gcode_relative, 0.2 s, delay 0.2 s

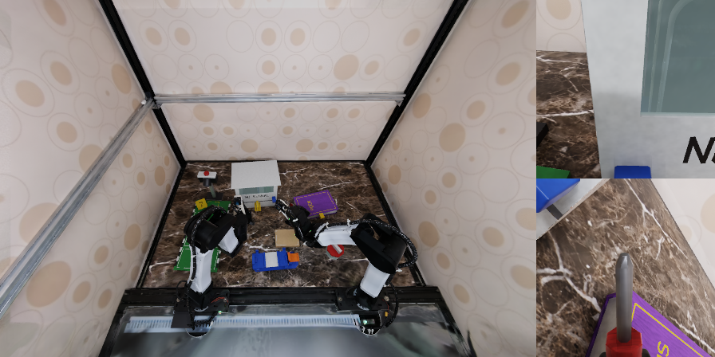R 366 -69 86, 89 4 -45, 39 -58 72, 15. L 395 188 76, 98 9 -16, 10 -100 1, 18. Camera -130 60 887, 64 -1 -76, -1 -100 0

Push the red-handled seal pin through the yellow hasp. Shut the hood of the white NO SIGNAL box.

T1 G91 G1 X-0.2 Y-0.1 Z-0.4 A0.0 B0.0 C0.0 S11.0
T2 G91 G1 X-0.1 Y0.8 Z0.1 A0.0 B0.0 C0.0 S14.4
